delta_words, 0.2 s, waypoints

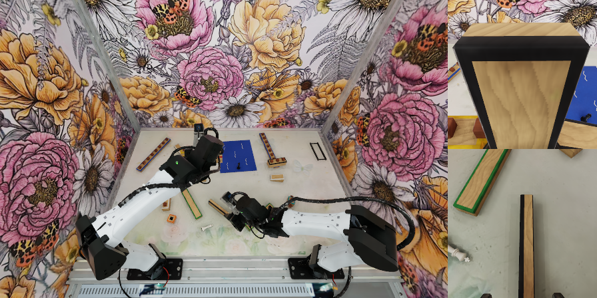R 31 789 316, -58 69 43, 60 0 80, 43. L -80 557 464, -9 50 86, 100 1 10, 31. Camera 866, 1 77 64, 100 -1 0

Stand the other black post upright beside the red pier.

R right 6 down 8 near 1 cw 1 tipright 2 close 1 L tipaway 0 close 31
